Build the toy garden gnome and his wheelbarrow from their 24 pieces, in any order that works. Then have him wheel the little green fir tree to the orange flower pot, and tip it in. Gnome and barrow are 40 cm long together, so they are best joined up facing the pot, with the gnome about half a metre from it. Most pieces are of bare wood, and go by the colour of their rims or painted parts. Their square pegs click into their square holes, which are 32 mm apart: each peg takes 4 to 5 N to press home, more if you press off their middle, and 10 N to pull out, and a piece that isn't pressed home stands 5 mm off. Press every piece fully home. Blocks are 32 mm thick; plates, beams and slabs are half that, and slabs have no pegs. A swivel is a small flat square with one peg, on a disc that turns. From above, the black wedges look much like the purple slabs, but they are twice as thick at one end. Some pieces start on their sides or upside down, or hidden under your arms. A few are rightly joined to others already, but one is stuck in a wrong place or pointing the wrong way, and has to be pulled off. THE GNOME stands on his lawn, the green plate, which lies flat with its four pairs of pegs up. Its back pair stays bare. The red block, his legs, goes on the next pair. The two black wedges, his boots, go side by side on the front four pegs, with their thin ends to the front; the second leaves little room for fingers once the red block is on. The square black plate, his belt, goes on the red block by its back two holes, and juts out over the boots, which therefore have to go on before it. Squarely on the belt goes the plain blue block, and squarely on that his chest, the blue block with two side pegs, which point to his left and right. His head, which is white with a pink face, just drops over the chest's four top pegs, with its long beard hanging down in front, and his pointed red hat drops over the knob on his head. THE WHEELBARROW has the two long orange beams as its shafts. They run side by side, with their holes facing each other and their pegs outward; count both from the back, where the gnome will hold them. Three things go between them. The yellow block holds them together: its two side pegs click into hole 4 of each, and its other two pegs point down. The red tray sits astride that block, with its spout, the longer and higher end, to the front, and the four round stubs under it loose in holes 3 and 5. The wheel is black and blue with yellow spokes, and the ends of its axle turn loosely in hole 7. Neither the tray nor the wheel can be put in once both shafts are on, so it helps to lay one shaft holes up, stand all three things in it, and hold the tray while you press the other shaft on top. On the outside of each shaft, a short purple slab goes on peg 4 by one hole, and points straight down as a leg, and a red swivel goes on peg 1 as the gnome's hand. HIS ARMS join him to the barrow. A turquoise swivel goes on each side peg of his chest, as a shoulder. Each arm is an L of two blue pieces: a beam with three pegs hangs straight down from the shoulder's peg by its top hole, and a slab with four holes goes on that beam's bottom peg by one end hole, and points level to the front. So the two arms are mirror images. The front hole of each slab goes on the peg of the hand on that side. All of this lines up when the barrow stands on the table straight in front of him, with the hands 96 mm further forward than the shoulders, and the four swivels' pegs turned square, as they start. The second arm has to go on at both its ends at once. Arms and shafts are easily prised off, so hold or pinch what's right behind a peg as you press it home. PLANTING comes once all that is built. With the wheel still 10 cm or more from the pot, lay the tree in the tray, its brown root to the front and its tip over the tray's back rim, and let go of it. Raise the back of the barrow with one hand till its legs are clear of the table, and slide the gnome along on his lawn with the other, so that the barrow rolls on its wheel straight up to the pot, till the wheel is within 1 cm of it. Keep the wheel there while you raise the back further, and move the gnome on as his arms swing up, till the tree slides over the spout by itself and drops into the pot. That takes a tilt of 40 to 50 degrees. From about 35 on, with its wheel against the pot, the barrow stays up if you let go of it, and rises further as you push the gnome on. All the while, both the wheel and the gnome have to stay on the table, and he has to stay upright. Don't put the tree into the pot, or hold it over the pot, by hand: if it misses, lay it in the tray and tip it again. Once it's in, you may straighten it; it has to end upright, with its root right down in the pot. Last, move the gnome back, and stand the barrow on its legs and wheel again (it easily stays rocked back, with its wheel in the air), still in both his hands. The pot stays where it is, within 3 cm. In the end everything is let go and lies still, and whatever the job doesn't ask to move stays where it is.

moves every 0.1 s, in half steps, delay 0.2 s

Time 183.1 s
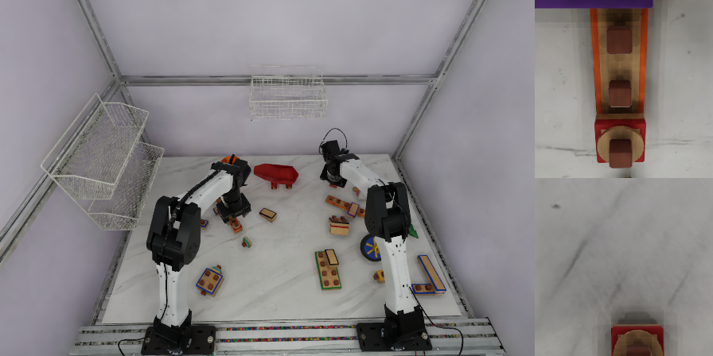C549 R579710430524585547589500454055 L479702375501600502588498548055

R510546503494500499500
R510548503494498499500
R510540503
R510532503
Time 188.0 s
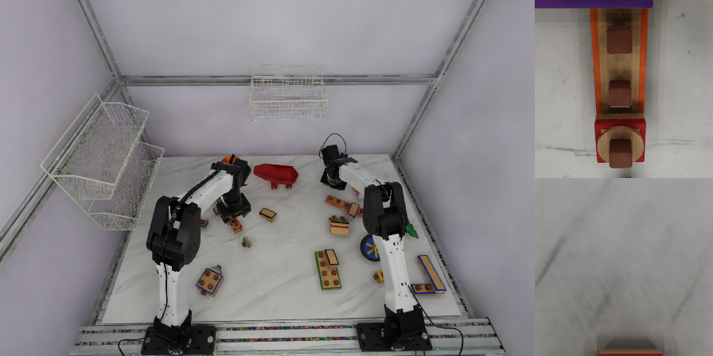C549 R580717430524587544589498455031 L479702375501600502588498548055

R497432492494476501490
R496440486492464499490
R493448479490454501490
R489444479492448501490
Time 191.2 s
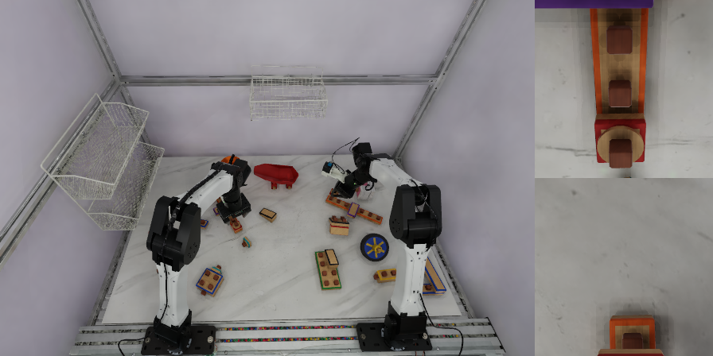C549 R572704408459589522550501587031 L479702375501600502588498548055

R488464502509498507490
R488462502509498507490
R490462501509498507490
R490462501509498507490
R488464502509498507490
R488462502509498507490
R488462502509498507490
R490462501509498507490
R490462501509498507490
R488462502509498507490
R488464502509498507490
R490462501509498507490
R488464502509498507490
R488462502509498507490
R488462502509498507490
R488462502509498507490
R490462501509498507490
R490462501509498507490
R490466501509498507490
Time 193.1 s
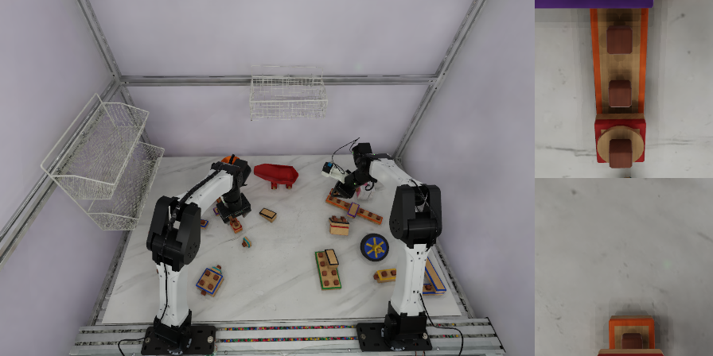C549 R572704408459589522549501587031 L479702375501600502588498548055

R492472501507498505490
R492476501507498505490
R492478499505498505490
R492478499505498505490
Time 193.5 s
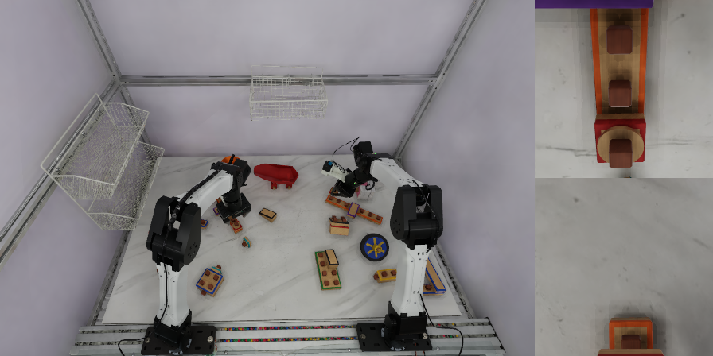C549 R572702409458588523549500587031 L479702375501600502588498548055

R494494501505498505490
R494508501505498505490
R494518501504498503490
R496522501
R497520504504498503490
R497520504
R496522502
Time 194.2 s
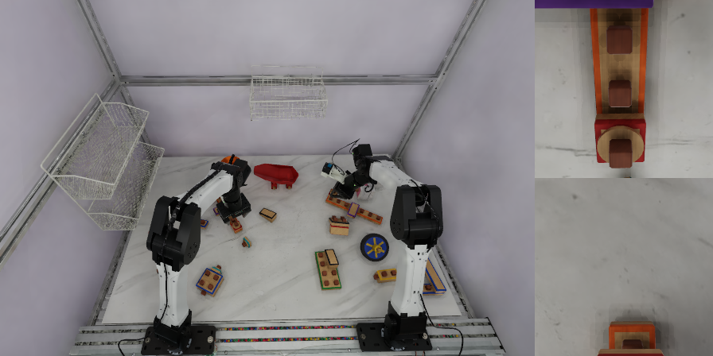C549 R572705409458587524549499587031 L479702375501600502588498548055

R498526500
R498530500
R498532498
R498528498
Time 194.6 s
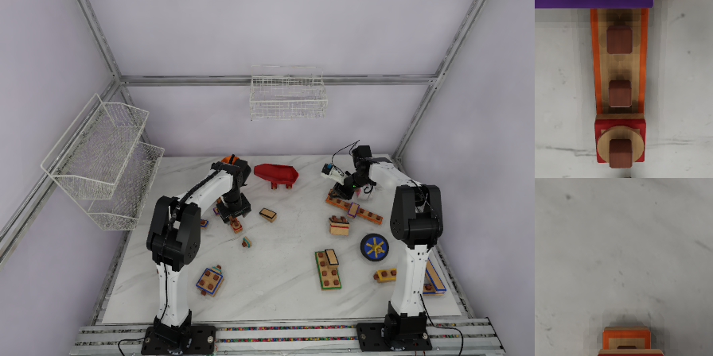C549 R572706410458587526549497587031 L479702375501600502588498548055

R496524497
R495520495
R495518495
R495520495
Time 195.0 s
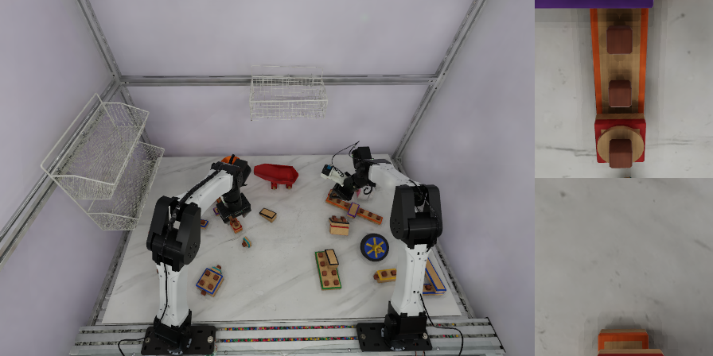C549 R572708410458587527549497587031 L479702375501600502588498548055

R495518495
R495518495
R497518494
R497520492
R497518492
R495518493
R495518495
R495518495
R495518495
R495518495
R495518495
R497516494
R497512494
R499504496
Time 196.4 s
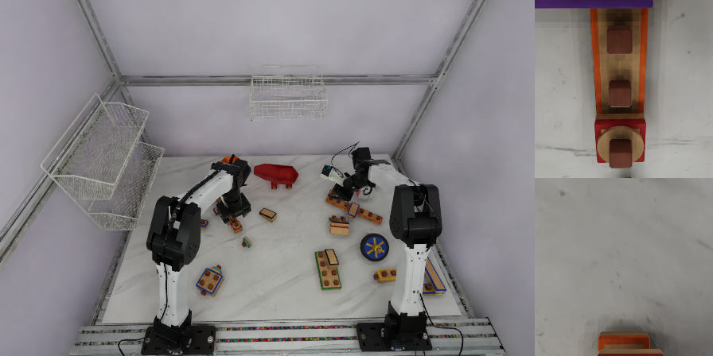C549 R571709410457587526548498587031 L479702375501600502588498548055

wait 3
R500504500
R500508500
R500506500
R500506500
